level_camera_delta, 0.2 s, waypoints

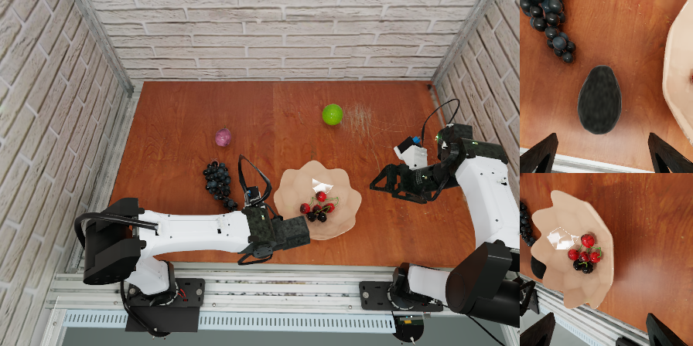R 299 697 353, -52 83 20, 85 53 -2, 79. L -25 769 279, -7 87 49, 99 -1 16, 80. Camera 862, -2 86 50, 100 2 0

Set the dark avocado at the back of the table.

R500500500500500500501 L495504500500499503501
